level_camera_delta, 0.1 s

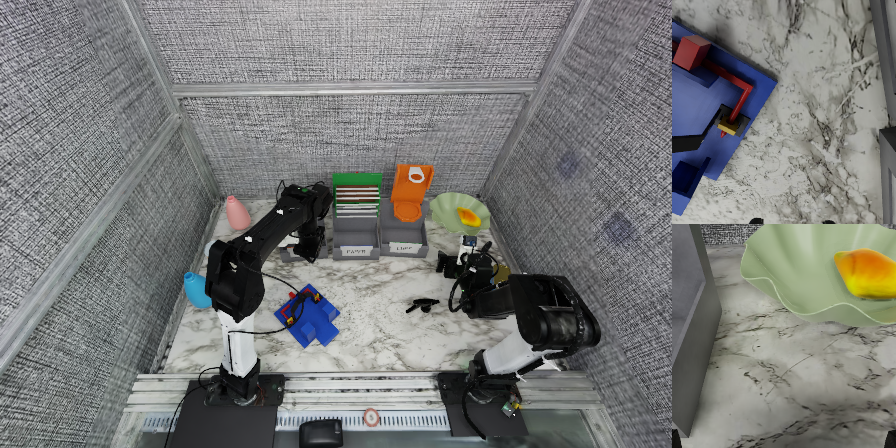R 386 772 534, 9 37 92, 100 0 -10, 93. L -81 698 482, 3 100 1, 25 -2 97, 26. Camera 856, -1 75 66, 100 2 0

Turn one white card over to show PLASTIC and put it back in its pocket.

R500500500 L486508536498484502499
